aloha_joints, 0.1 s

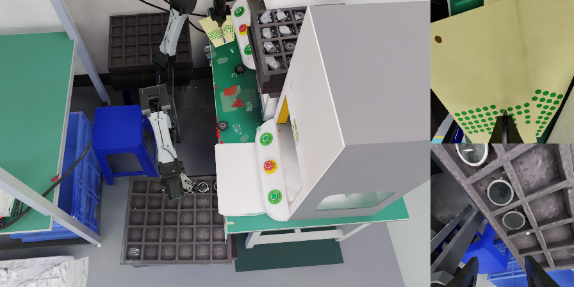R joints -81 95 46 -53 1 -49, 29 -358 3, -4 20 -98, -53 -83 -15, 53. L joints 46 123 95 -62 1 -52, 288 450 35, 1 -2 -100, 99 13 1, 7. Camera 152 -873 1353, 4 44 -90, 100 -8 0
[0.804, 2.155, 1.657, -1.076, 0.024, -0.902, 0.07, -1.413, 1.658, 0.807, -0.925, 0.011, -0.858, 0.57]

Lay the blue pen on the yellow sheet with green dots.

[0.788, 2.157, 1.640, -1.072, 0.006, -0.910, 0.00, -1.379, 1.751, 0.788, -0.863, 0.094, -0.691, 0.57]
